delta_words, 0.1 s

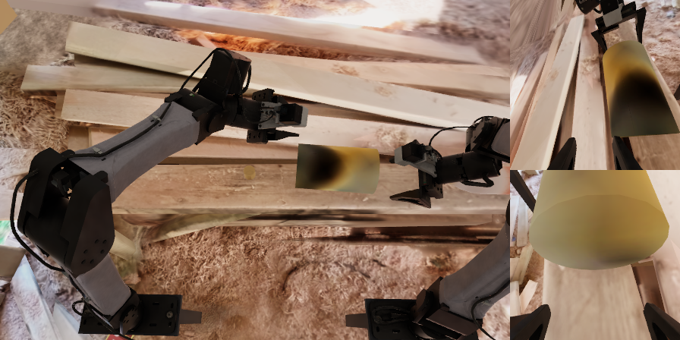R 286 729 302, -74 66 11, 16 1 99, 91. L 49 595 370, 84 53 9, -15 40 -91, 37. Camera 763, -5 91 41, 100 5 0

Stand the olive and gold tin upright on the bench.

R right 2 up 4 near 3 tipright 1 open 1 L right 1 down 2 near 1 tipnear 1 close 1
